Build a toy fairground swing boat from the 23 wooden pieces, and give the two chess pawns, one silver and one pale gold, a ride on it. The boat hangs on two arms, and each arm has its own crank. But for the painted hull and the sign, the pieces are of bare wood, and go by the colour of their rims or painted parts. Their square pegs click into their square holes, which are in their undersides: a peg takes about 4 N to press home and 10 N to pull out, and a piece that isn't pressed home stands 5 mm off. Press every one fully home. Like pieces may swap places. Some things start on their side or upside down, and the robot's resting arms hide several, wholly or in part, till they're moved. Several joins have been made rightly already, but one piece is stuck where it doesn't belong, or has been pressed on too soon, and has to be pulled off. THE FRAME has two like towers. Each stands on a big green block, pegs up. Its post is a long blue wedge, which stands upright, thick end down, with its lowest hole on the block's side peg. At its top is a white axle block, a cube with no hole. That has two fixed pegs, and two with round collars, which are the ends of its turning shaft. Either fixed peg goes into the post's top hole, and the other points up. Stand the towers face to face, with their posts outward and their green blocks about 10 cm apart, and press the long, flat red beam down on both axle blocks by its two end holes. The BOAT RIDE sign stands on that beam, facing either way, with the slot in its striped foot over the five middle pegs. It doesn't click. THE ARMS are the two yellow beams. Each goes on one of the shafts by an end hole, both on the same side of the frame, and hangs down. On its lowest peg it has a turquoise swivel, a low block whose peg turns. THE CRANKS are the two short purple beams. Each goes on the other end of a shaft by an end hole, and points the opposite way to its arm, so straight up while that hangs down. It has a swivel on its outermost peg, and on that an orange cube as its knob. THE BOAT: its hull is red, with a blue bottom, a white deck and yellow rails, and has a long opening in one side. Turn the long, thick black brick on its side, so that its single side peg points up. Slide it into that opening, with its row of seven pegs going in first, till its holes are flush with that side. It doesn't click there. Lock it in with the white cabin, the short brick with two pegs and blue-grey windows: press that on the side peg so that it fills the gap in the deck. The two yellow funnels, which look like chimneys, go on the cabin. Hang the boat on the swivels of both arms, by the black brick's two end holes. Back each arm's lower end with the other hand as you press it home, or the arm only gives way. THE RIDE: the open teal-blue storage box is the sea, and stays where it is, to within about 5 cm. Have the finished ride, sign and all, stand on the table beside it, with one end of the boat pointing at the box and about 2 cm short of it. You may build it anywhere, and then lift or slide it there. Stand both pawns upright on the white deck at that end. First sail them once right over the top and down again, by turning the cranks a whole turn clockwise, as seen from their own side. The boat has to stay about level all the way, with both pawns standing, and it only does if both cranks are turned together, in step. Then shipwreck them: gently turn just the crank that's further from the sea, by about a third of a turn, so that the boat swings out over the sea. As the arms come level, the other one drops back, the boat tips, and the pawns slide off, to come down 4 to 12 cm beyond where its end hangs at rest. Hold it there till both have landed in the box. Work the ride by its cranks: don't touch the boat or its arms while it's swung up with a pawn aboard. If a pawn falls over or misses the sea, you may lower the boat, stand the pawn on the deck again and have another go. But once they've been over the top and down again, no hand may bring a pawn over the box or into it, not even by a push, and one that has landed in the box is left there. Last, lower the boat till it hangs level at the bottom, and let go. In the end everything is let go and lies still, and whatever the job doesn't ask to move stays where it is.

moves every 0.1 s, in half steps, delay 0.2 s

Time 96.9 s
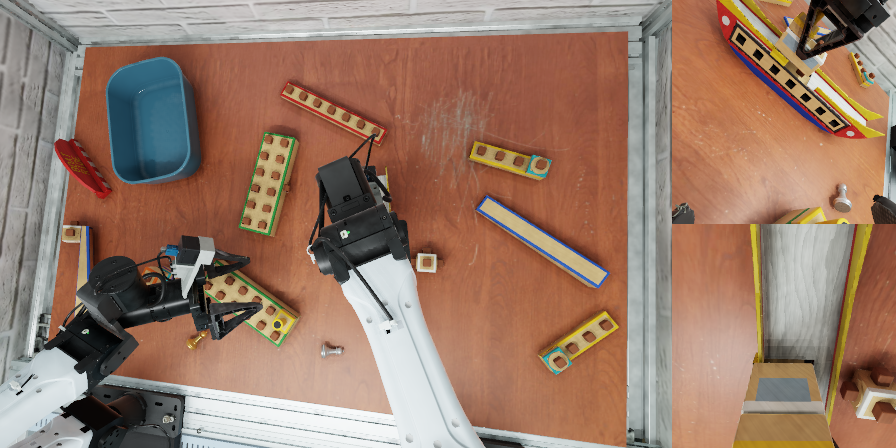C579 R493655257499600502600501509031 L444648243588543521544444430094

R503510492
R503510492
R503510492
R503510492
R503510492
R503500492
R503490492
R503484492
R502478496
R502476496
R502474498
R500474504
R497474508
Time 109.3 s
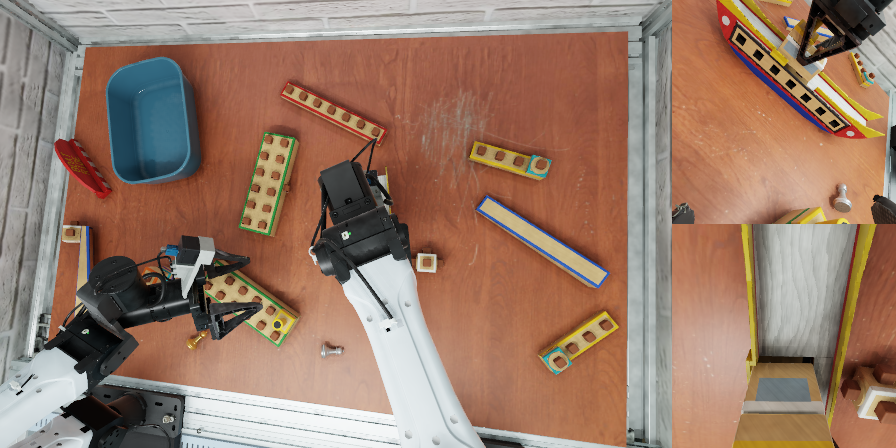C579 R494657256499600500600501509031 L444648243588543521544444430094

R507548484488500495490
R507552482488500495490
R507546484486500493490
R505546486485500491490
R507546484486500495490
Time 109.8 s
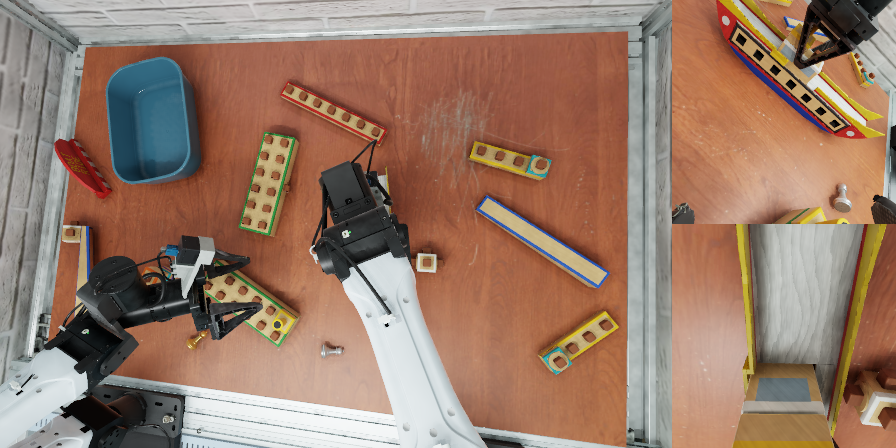C579 R494658256500600499600500509031 L444648243588543521544444430094

R509546483486500497490
R509546481488500499490
R511546479490500499490
R505538482492500497490
R501532486492500497490
R501522492494500496490
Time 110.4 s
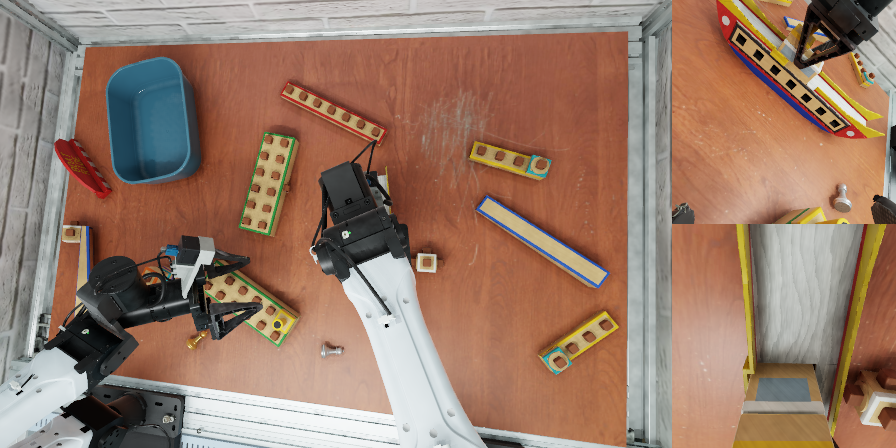C579 R494658256500600500600500509031 L444648243588543521544444430094

R502512496496500498490
R500504498498500498490
R498498502500500500490
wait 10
R500498502500500500516
R500498500500500500516
R500498500500500500515
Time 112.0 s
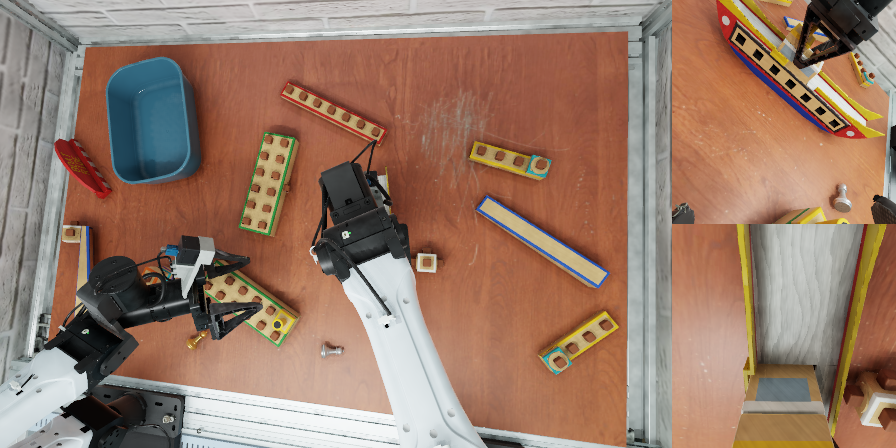C579 R494658256499600500600500509031 L444648243588543521544444430094

hold
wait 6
R500492498 L498490498494494502500
R500482498 L496478498486490505500
R500464498 L490470499477480510500
R500450498 L488464501469472512500
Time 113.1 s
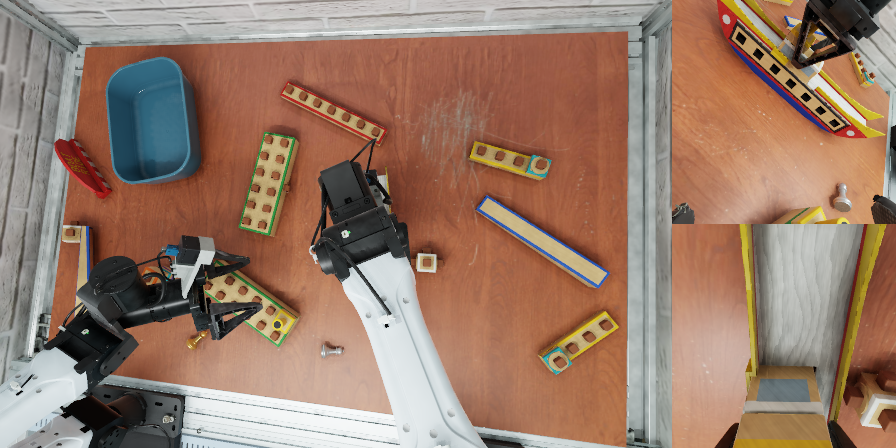C579 R493658257499600501600501509046 L444648243587544521545443431094

R507446484 L486472499463466514500
R514448467 L480486495455462517500
R521460449 L478498493451462517500
R524466440 L476502496451460519500
R526480438 L476502496453460519500
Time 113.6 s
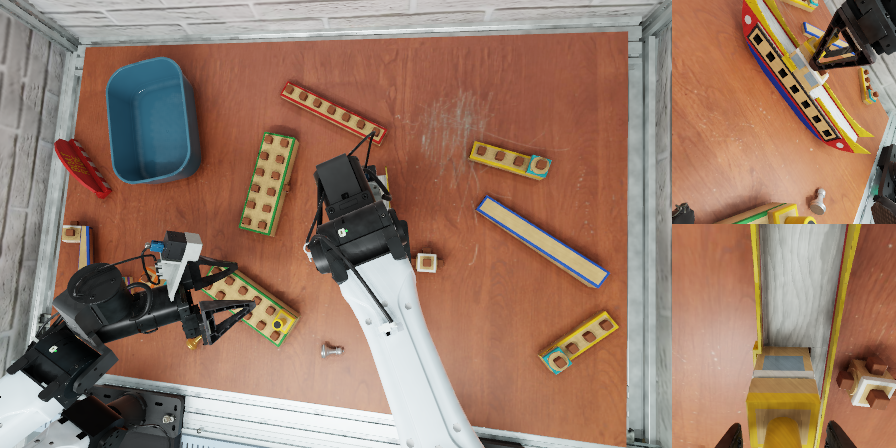C579 R494652256499600500600501509046 L443641242581553526558436449094

R524490442 L476500494453460519500
R519494453 L474500494455460519500
R516494461 L473502492455460519500
R512492471 L473506490455460517500
R509492477 L473510490455458519500
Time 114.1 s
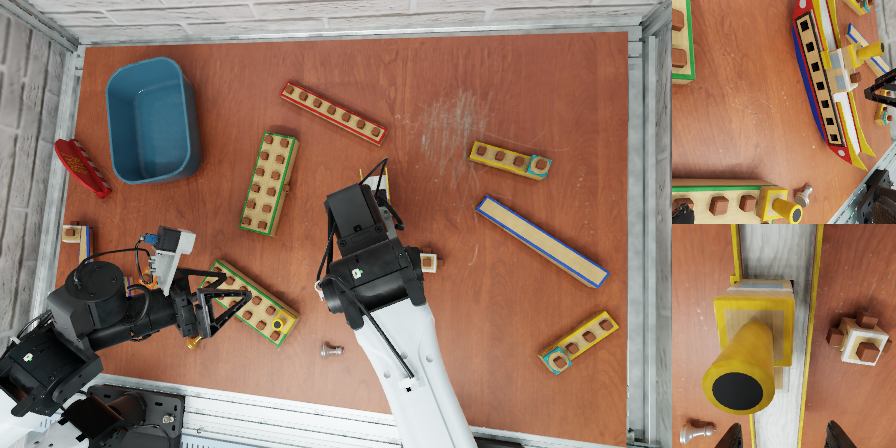C579 R498649247500600499600500509046 L440641242569567526572433481094

R507492482 L473516490453458519500
R507494482 L475520490453460521500
R505494484 L473526490453460521500
R505492486 L473526486453460521500
R503492490 L471528486453460521500
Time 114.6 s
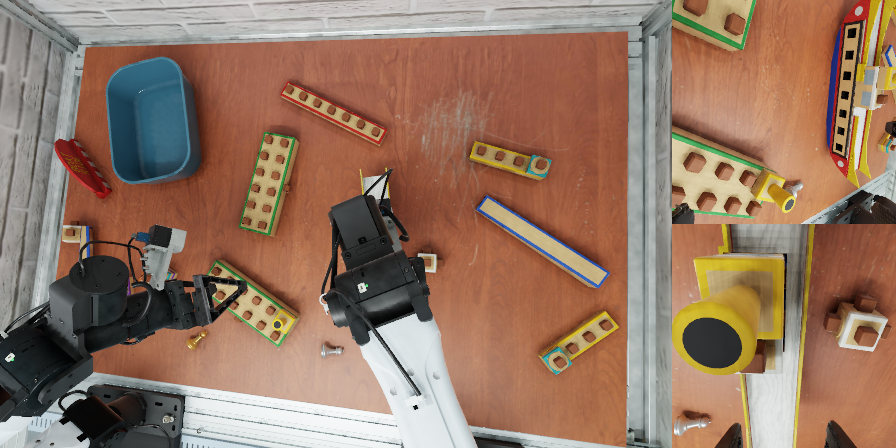C579 R499649244500600498600500509046 L436642242558579522578439513094

R503492490 L473528484453460521500
R503494490 L473530484453460521500
R503494490 L471532484453460521500
R503494492 L471534484453460521500
R503492492 L469536484453460521500
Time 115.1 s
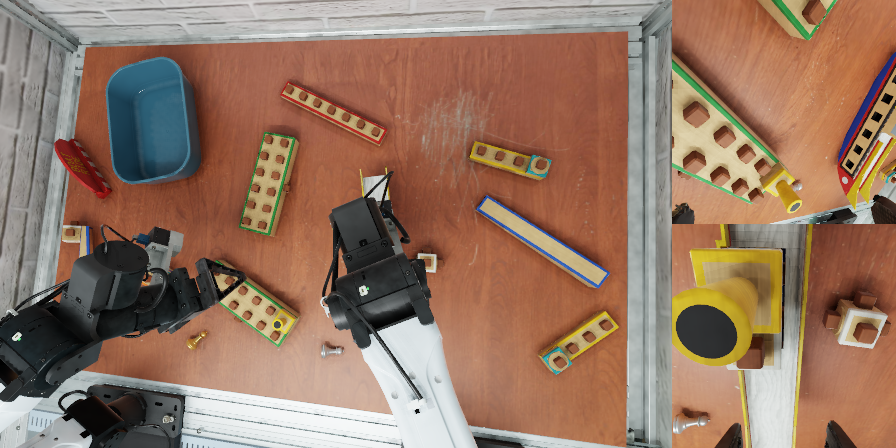C579 R499649243500600498600500509046 L434646240546588511577454544094

R503492492 L469538482453460521500
R503492492 L467540484453460521500
R503492492 L469540484457462521500
R503492492 L473536484461466519500
R502494494 L479522483471476514500
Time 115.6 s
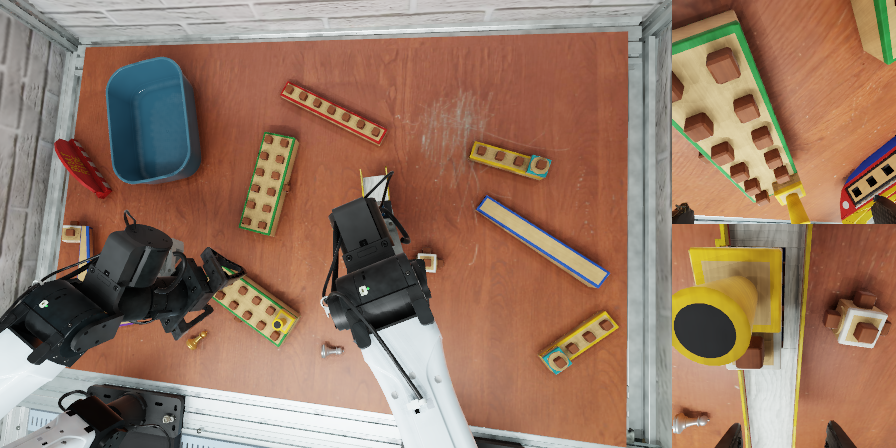C579 R499649243500600498600500509046 L431652239537593498570473566094

R500498496 L481518483475480512500
L483516485477482510500
L483516487479484509500
L483518487479486509500
L485516487481486509500
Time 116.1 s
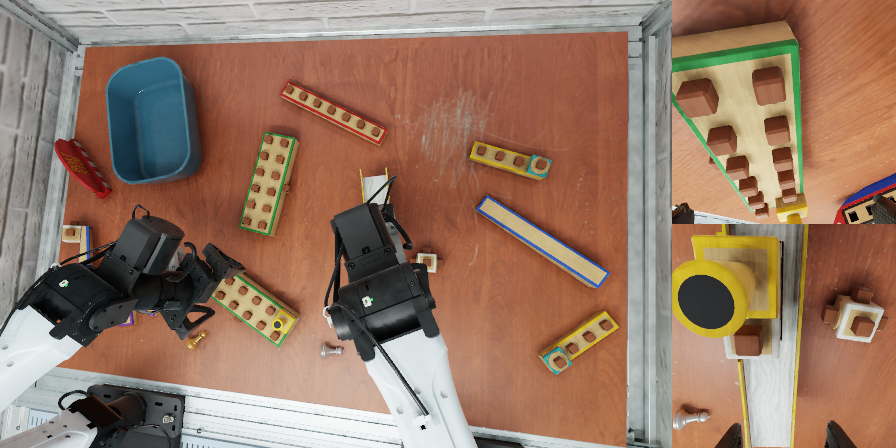C579 R499648242500600500600500509046 L429658239532594490560488579094

L487512487483490509500
L487510485484490507500
L487510487484492507500
L487510487484492507500
L485512485484492507500
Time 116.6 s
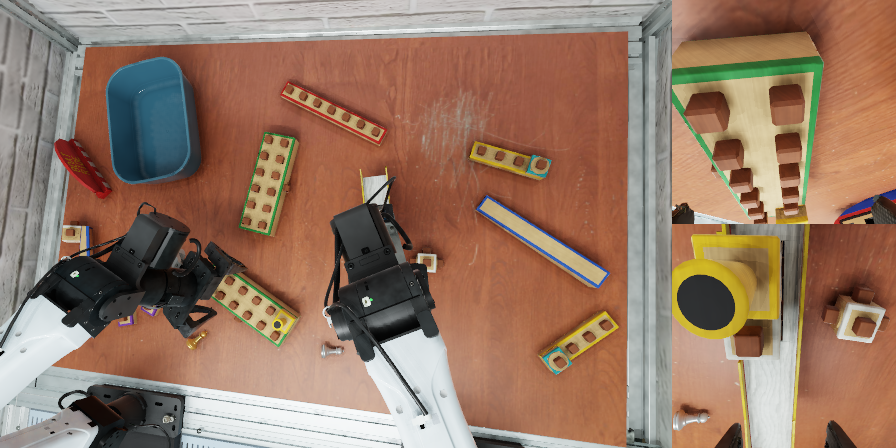C579 R499648242500600500600500509046 L428660239531594487557493582094

L487508487486492507500
L487506487488494507500
L487506487488494507500
L487506487488494507500
L487506487488494507500
